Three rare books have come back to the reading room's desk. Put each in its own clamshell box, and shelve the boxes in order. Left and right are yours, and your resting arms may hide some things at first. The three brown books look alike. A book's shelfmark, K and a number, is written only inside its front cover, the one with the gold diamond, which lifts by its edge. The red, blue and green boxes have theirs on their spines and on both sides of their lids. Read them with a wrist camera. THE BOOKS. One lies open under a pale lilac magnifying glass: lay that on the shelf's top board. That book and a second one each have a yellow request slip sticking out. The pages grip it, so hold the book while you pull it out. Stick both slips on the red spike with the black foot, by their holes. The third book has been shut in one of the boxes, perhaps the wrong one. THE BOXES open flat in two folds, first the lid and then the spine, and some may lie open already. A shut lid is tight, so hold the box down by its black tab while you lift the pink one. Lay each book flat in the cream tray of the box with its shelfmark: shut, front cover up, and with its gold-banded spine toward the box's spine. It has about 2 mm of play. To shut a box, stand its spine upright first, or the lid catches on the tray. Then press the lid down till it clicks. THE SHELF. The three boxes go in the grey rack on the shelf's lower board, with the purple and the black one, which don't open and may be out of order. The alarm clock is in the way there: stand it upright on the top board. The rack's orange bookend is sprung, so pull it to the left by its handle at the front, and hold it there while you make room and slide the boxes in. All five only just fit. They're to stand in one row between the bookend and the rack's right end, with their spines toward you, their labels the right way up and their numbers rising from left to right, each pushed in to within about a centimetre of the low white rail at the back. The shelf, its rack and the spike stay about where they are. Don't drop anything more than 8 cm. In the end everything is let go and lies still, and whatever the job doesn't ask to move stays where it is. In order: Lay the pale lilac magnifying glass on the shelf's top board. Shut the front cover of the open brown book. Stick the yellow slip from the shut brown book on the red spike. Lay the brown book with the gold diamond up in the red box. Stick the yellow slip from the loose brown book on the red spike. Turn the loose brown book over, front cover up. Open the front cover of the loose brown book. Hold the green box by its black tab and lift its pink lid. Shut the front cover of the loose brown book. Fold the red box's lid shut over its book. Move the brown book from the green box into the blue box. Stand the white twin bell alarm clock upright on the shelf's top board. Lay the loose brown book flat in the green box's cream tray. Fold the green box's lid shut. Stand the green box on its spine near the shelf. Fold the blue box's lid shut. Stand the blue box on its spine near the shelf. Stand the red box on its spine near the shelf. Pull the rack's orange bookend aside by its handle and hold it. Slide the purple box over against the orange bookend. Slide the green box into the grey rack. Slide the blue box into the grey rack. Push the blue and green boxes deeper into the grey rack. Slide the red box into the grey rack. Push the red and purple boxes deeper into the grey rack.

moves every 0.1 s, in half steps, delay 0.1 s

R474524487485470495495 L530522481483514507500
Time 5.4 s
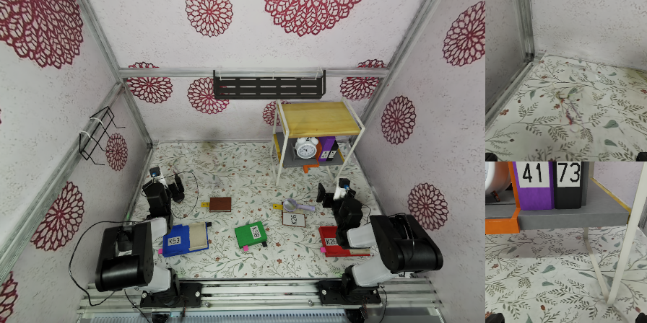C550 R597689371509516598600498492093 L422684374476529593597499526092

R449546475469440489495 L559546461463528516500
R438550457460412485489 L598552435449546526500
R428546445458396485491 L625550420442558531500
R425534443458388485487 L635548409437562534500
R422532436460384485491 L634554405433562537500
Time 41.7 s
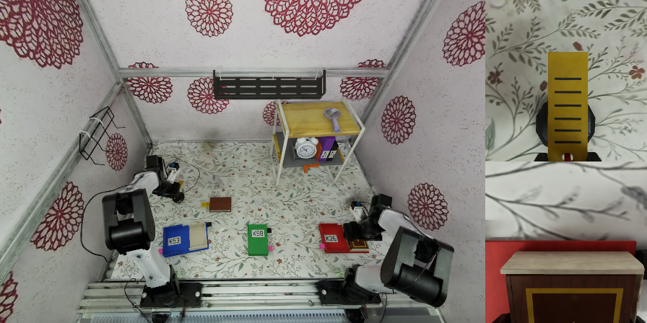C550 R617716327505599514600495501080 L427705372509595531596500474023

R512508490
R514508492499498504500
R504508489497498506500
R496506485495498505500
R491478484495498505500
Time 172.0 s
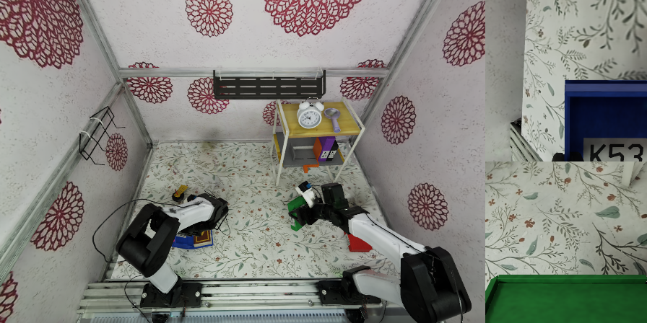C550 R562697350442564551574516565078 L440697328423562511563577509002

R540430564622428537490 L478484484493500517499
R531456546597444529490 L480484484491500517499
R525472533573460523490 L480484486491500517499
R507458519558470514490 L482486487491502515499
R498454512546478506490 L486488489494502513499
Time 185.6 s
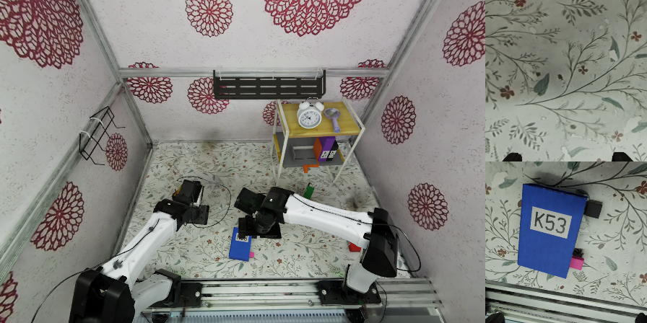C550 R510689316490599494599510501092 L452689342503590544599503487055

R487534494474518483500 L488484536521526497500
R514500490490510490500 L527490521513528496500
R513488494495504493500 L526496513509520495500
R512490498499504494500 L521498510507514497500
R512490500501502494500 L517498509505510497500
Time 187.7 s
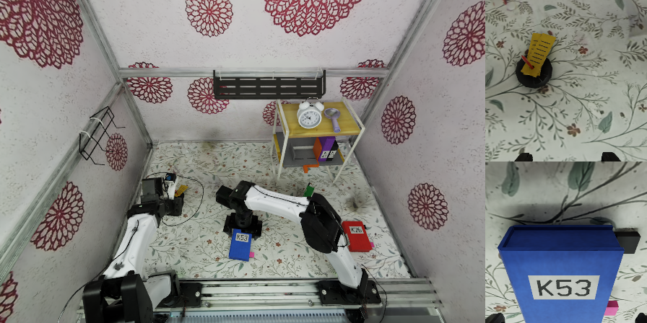C550 R503706323502598478599495487092 L436687350506582557599503485045

R493500495495498503500 L501494508504506499500
R493502495 L499496506
R493502495 L497496504
R493502495 L495496503
R495502495 L497496504
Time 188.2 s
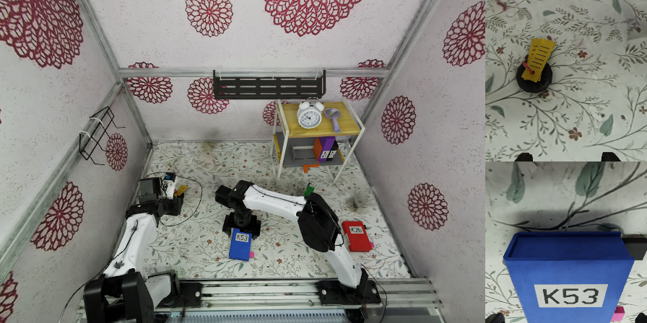C550 R502706324501597477599496486092 L435687351507581558598503483045

R497504495 L499496504
R498504498 L499496504
R500506498 L500496502
R500504500 L500496502
R502504498 L498496502
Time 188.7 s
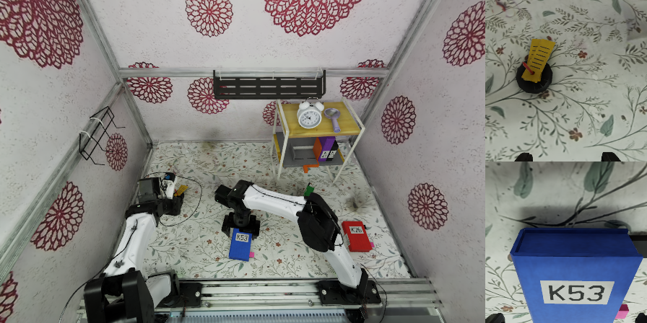C550 R502706323500597476599497487092 L435687351508581558598503483045

L498496502
L500496502
L500496502
L500496502
L500496502
L500496502
L500496502
L500496502
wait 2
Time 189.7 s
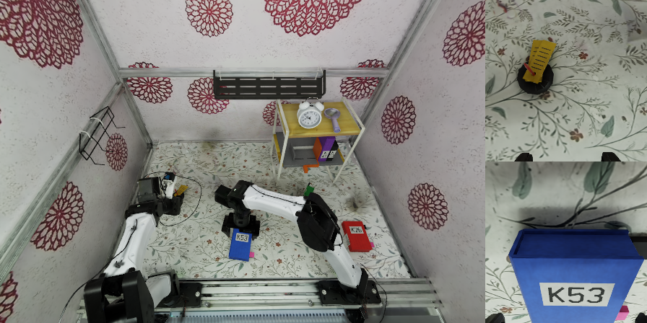C550 R502706323500597476599497487092 L435686351508581559598503483045

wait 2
R497518504502500502500
R494536509503500505500
R496550510
R498556510502502502500
R496550510
R496542510
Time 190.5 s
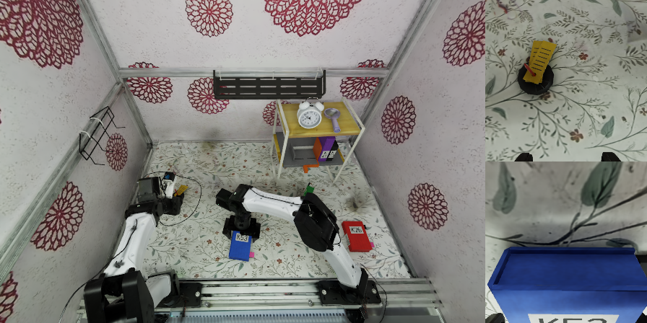C550 R502714323501597475599496487092 L435686351508581559598503483045

R499526508500502502500
R499514506
R499510504
R499506504
R502506502500500500476
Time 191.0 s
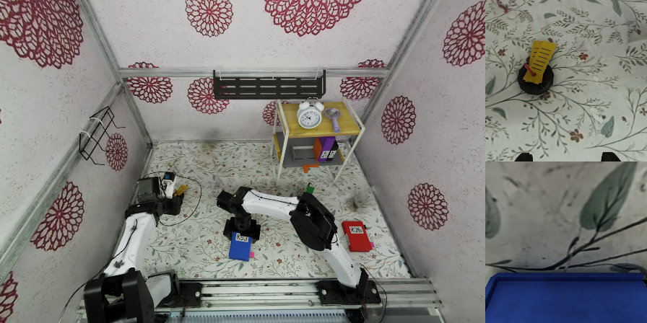C550 R503716324501597475599496487092 L435686351508581559598503483045

R506506499498500498476
R511482496498500498487
R515458492499500496492
R513436494502500498492
R509416497508500501492
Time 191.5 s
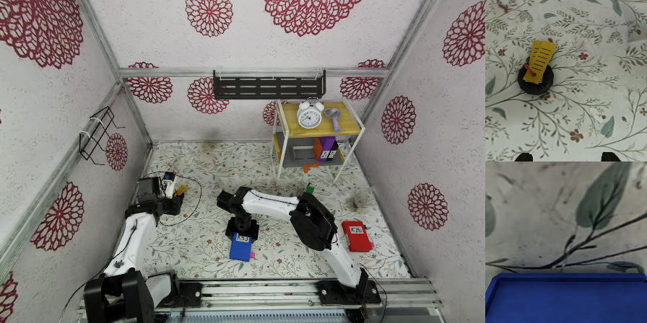C550 R504716323502597474599494487078 L435686351508581559598503483045

R518400489526492513490
R532390477541486519490
R576388468561474523490
R596398472575466525490
R617420504587458525490
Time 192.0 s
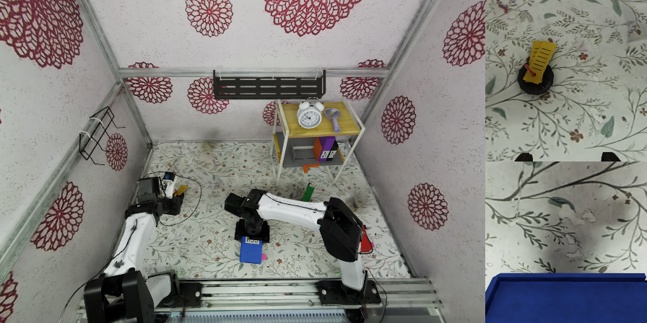C550 R518700314501600494600499497078 L435686351508581559598503483045

R621430539595456526490
R619442563597452527490
R617444575597450525490
R605446575595442528490
R596446567594434530490
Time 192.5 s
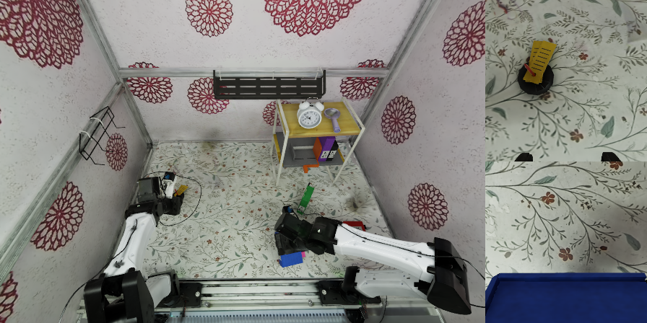C550 R550695315483591538596506528078 L435686351508581559598503483045

R587434572602430532490
R581420575612426531490
R584406591624428521490
R587396600634426511490
R584412616628430501490
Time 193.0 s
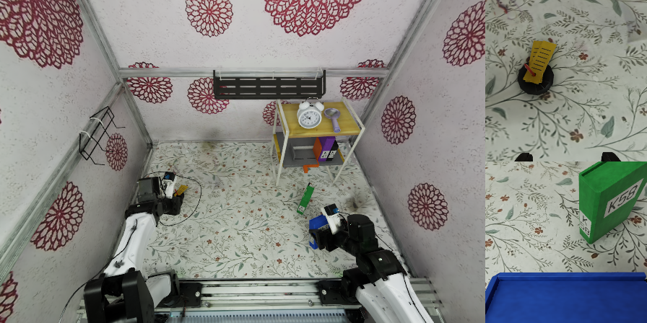C550 R580693329465561571591503542078 L435686351508581559598503483045

R595426634624436499490
R585446634608446500490
R569456629596454498490
R533466617575456499490
R504474606557456499490
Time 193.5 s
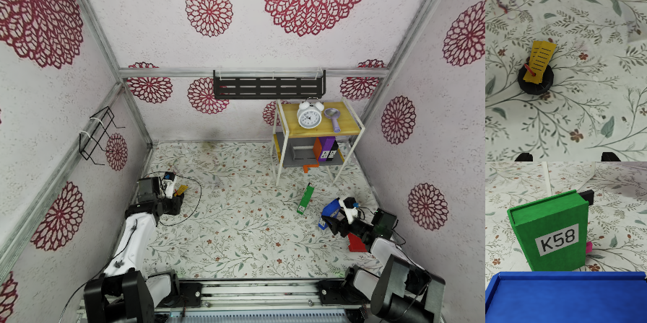C550 R591698346446538575582504557078 L435686351508581559598503483045

R481460590549458496490
R465456563538466492490
R466456533529474495490
R481460519525482496490
R490460510525488498490
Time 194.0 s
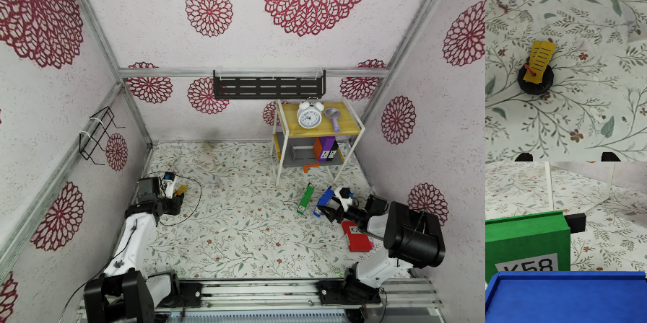C550 R589701359433528568571499570078 L435686351508581559598503483045

R492462509523490498490
R492462509523490498490
R493462507520490499490
R495466507518492499490
R497472506514494498490
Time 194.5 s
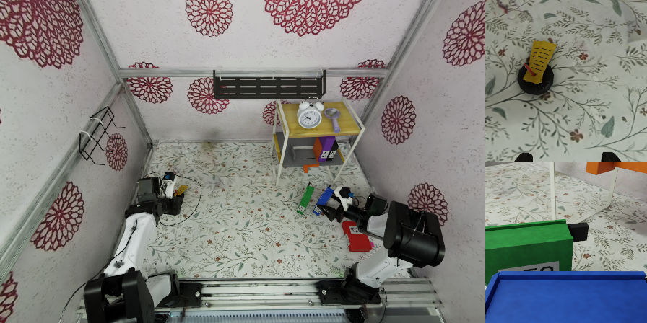C550 R589698360430524568569494573078 L435686351508581559598503483045

R499480504511496498490
R500488502
R500494502
hold
hold
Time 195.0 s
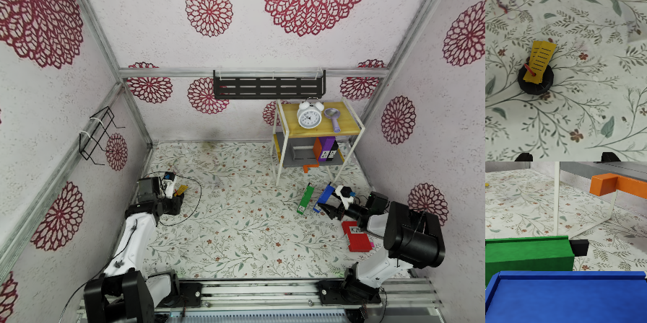C550 R588696360429521567567490574078 L435686351508581559598503483045

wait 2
R499514504496502501490
R495524507491500505490
R494536509489500506490
R495546507485500508490
R497542504485500506490
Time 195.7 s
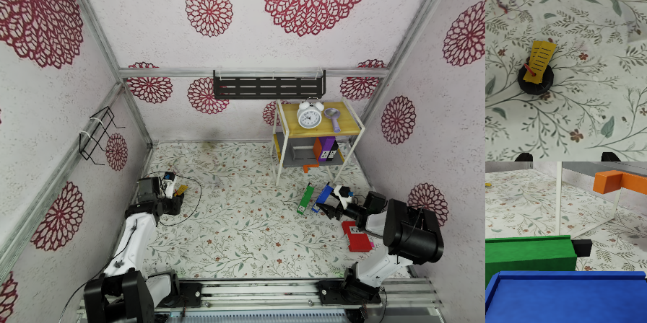C550 R587699361428522565566494575078 L435686351508581559598503483045

R500538502485502506490
R502528502489502504490
R502524500489502502490
R502518500491502503490
R502516500494502501490
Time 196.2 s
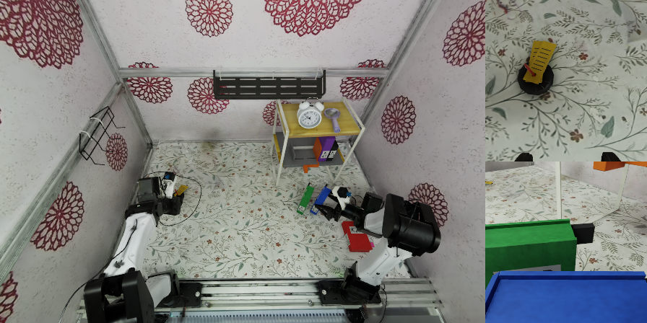C550 R587701362427523565566497575078 L435686351508581559598503483045

R500518498491502503516
R500518498491502503516
R517510485494510501512
R531504471496518499500
R542508454492526501500
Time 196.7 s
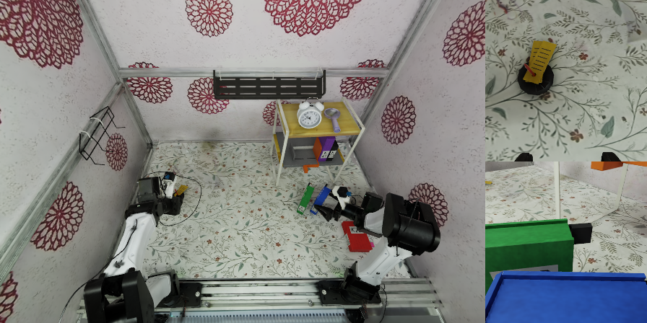C550 R588702361428523566567497574092 L435686351508581559598503483045

R548510443488532500500
R545516437465534492500
R542524430442534484500
R544526422413536475500
R546534410389540473500
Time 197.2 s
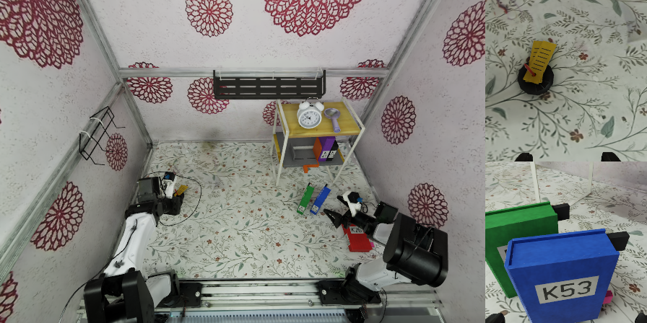C550 R597698353443533575579498561092 L435686351508581559598503483045

R551542403375546471500
R557540394368550465500
R557544390368550463500
R556550386372550464500
R556562384374550464500
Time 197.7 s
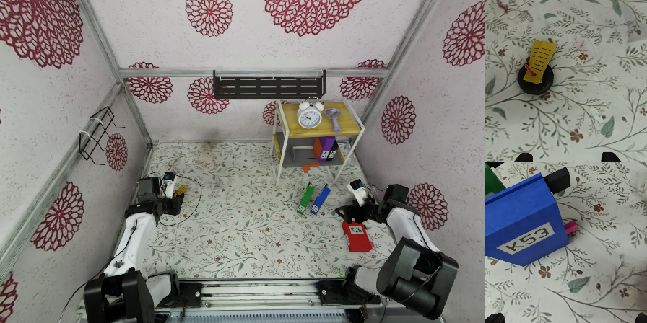C550 R608694347473580554593507537092 L435686351508581559598503483045

R560562386376550463500
R558556396387544463500
R555546406397540462500
R542534422418530470500
R530524440437520477500
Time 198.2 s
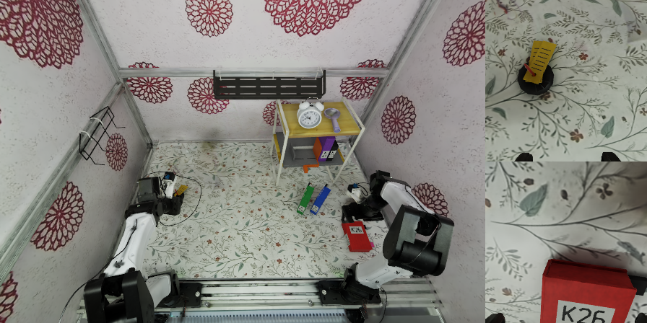C550 R616704338497600498599503510092 L435686351508581559598503483045

R521508451458512485500
R513500458471508489500
R507494461479504492500
R504494464483502495500
R504494466484500497500
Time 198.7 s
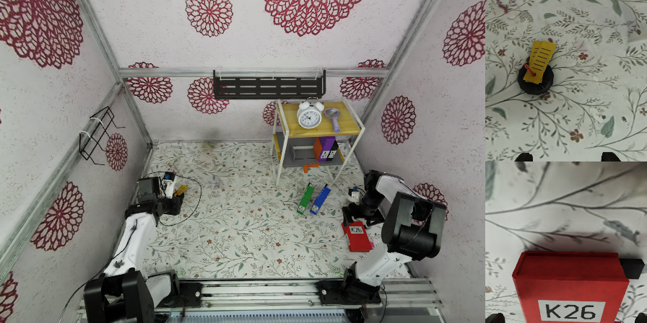C550 R619707335502598483600498502092 L435686351508581559598503483045

R503496468484500497500
R501496472486500498500
R501496480490500498500
R500498488494500499500
R501500494
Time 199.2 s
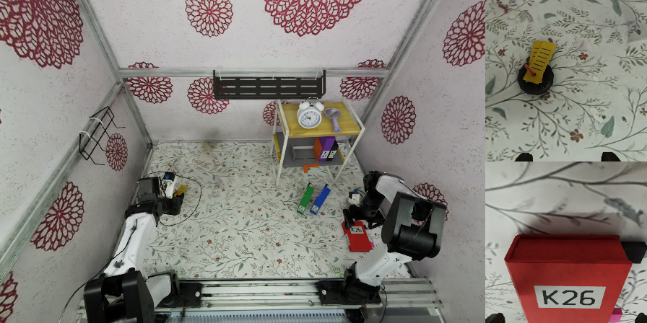C550 R619706332504597477600497502092 L435686351508581559598503483045

hold
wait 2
R501520508504502501500
R502540514506504499500
R502554514504504499500
R499560508
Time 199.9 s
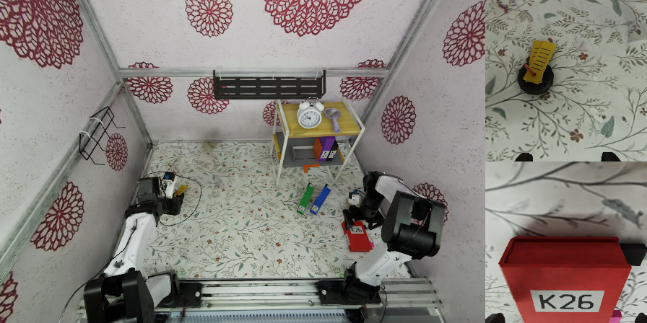C550 R619708332504597476600496502092 L435686351508581559598503483045

R497552504
R495542503502500500500
R496528501
R496518501
R494512497
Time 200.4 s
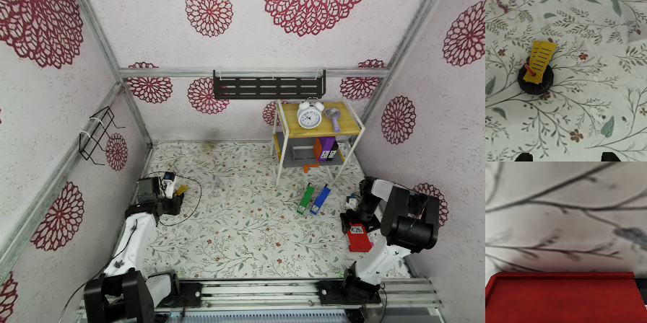C550 R619716332504597475600496501092 L435686351508581559598503483045

R494510497
R493508493498498502476
R491504490495498503476
R492480485495498503487
R493458481495498505492
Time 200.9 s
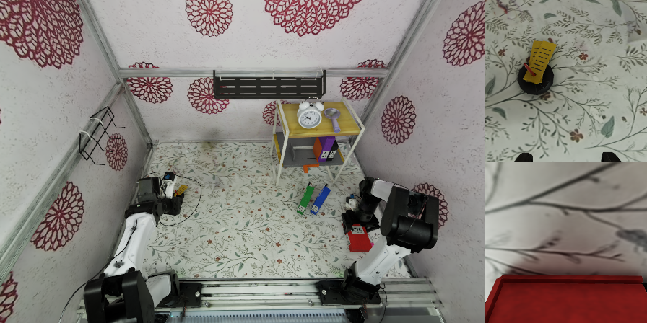C550 R619716332504597475600496501078 L435686351508581559598503483045

R494436489503494507492
R495418503515492507492
R491412529547482510490
R487416542570474516490
R477420551590464519490
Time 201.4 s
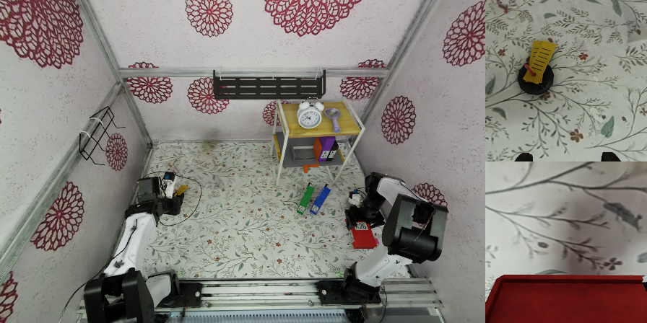C550 R619703333503600490600498505078 L435686351508581559598503483045

R472426558604458520490
R468432568612452519490
R471432576619450516490
R472432582626448513490
R475428587632448510490
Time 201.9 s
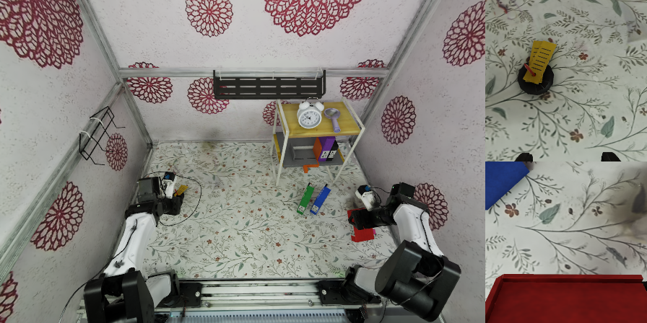C550 R616695336489591541598502521078 L435686351508581559598503483045

R478428583635448505490
R480422580640450501490
R476430571630450500490
R471436564620450500490
R461452562589452503490
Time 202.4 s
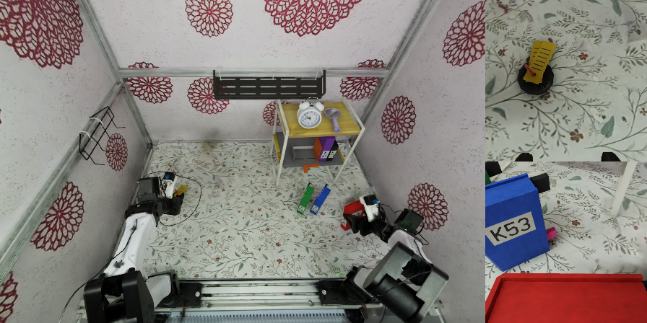C550 R613697345470549582593496537078 L435686351508581559598503483045

R453464563564452507490
R449470560544454505490
R448470554530458503490
R469458537527472496490
R484460522523482496490
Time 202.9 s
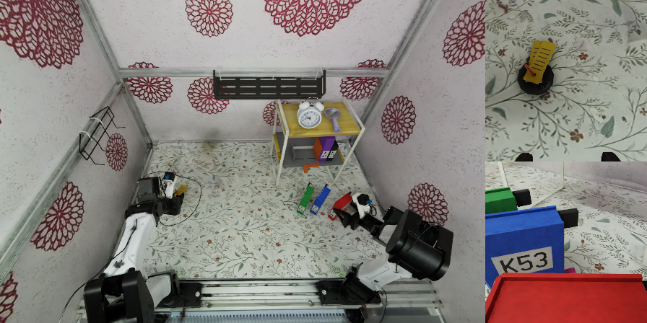C550 R606700355448529580583497555078 L435686351508581559598503483045

R492462509521488495490
R493464507521488497490
R493464507521488497490
R493464507521488497490
R493468507519490497490
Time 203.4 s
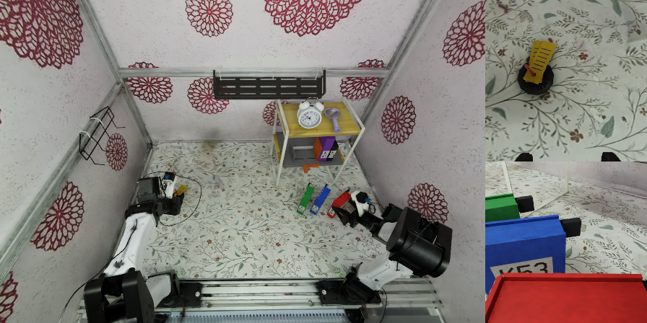C550 R605699356447527580583495556078 L435686351508581559598503483045

R495476505513492496490
R495484503509496497490
R498492502
hold
hold
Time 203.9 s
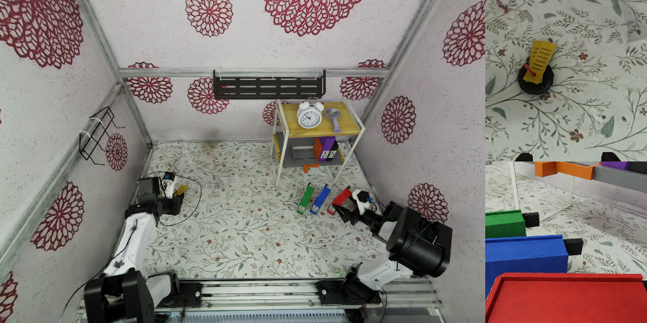C550 R605695357444521580580489559078 L435686351508581559598503483045

hold
hold
R498502498
R500504498
R500504498
R500506498
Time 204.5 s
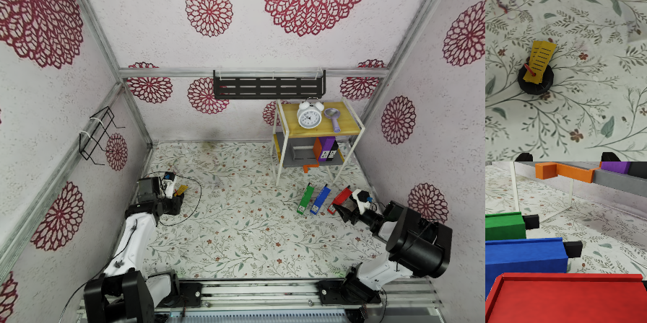C550 R605695357444521580580489559078 L435686351508581559598503483045

R500506498
R500506498
R500504498
hold
hold
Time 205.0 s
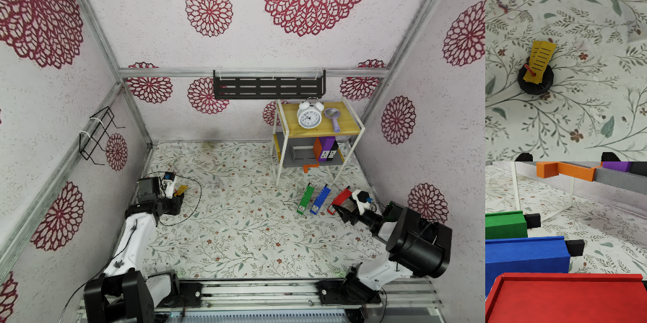C550 R604696357444522580580490559078 L435686351508581559598503483045

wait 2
R499512504495498503490 L526488517516508511500
R497522508493496507490 L551476533533516522500
R497530508490496510490 L600468543554532531500
R496532510490496510490 L626464548565540537500
R500524510493498507490 L642462548569544538500
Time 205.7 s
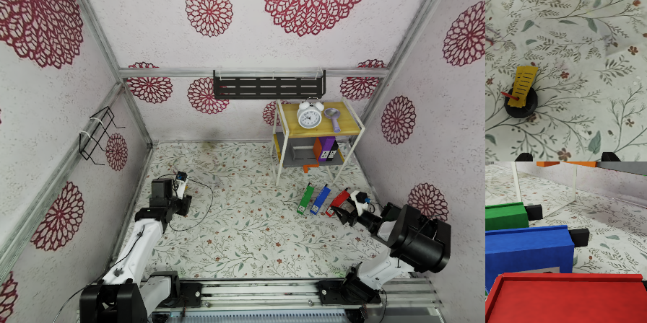C550 R604699356443523579580496560078 L447685354510573568594516469045

R502516512497498506490 L647454553575546539500
R504512511 L647450553577546539500
R503512507495498505490 L650454550577546539500
R503512505495500503490 L650454546577548537500
R501512504493500503490 L655452541577550535500
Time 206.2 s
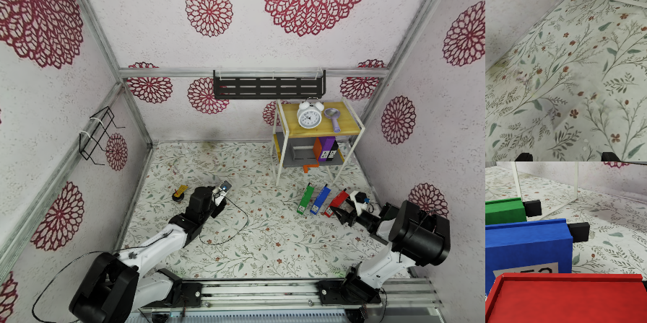C550 R603701357441523578579497561078 L481683359527549583568551448045

R501512504495500503516 L656454537577554535500
R503512505495500503516 L663448534577556535500
R514506490498508502512 L669438535579558534500
R524494476500516498500 L673438531578562531500
R531488459503522496500 L673452523574564533500
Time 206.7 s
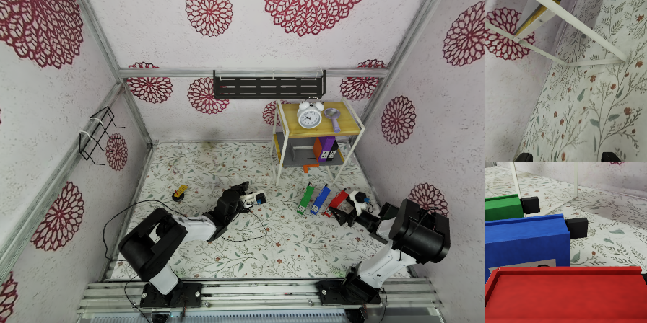C550 R604702357442523578580499559092 L515683367552526581526586456045

R535482449503526496500 L671470519569566536500
R524478443500526502494 L666480514565564537500
R510474441494524509494 L663486509563564537500
R501446437494526511478 L638492509550552529500
R496420439495530515481 L616504511536540524500
